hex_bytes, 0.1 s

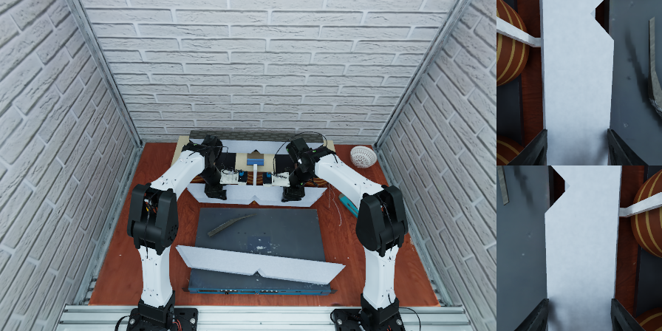R 140 782 510, -32 94 10, 2 -10 99, 59. L -78 781 517, 32 94 8, -3 10 -99, 59. Camera 890, 1 78 63, 100 -1 0

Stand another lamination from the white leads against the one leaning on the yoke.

8208157BE7327F47AD8BF8147E57BD8D78018488B1
